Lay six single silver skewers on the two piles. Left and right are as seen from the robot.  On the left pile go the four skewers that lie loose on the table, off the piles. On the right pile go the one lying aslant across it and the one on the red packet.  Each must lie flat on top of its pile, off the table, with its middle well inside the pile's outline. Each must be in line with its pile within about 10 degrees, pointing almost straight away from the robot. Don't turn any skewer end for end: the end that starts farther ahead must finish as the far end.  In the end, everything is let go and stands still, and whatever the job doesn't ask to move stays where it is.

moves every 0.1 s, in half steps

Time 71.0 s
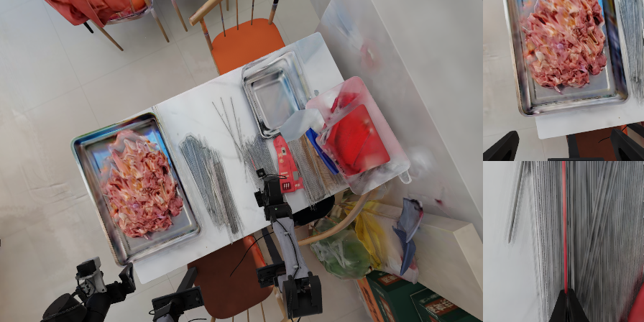C587 R527756231488596526593502536002 L407685174489590543596499527092

R505514495
R504506499
hold
hold
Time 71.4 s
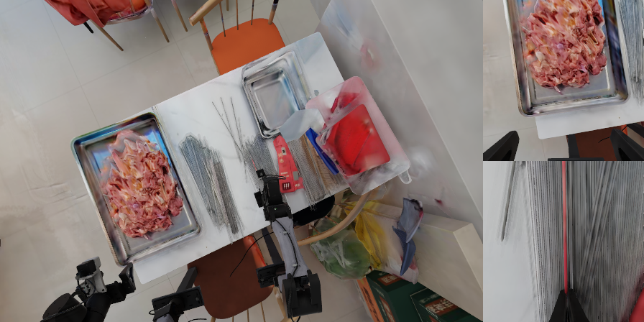C587 R527757231489596526593501536002 L407685174489590543596499527092

hold
hold
hold
R498478501500502500514
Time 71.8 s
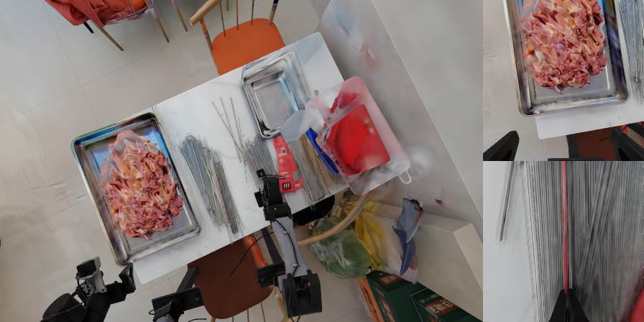C587 R527757231490596526593500536004 L407685174489590543596499527092

R495456505500504500514
R476446523500512500510
R456438545502520500500
R448444553501524502500
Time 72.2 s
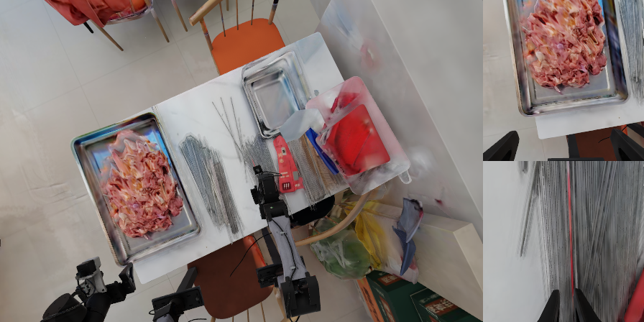C587 R522750236490595530594499533015 L407685174489590543596499527092

R449474547496528501500
R461496534492530500500
R468502529492530498500
R479498519494524499500
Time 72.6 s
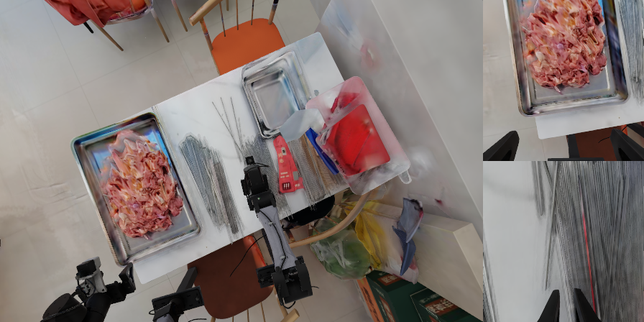C587 R513750243493595529597500523015 L407685174489590543596499527092

R483494520496520499500
R487494517498516500500
R487496517498512500500
R488498514496508499500
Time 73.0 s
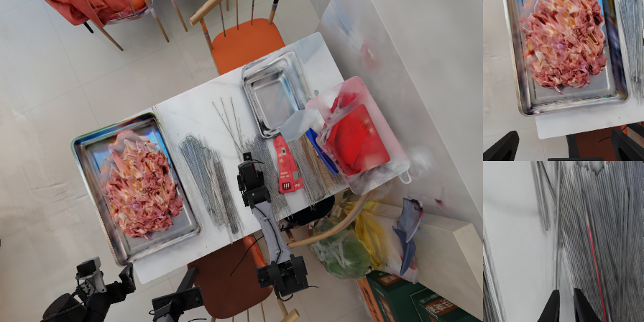C587 R510751246494595530599500517015 L407685174489590543596499527092

R493496513496508499500
R493496511498506500500
R496500507499506498500
R494502507499506498500
